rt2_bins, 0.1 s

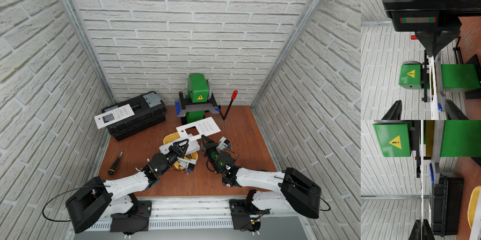R 301 -66 232, 94 34 0, 0 0 -100, 2. L 255 26 247, 71 -70 5, 4 -3 -100, 50. Camera -105 83 900, 62 -3 -79, -2 -100 3

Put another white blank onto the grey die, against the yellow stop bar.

0 130 127 126 127 128 123 255 124 137 129 127 129 128 117
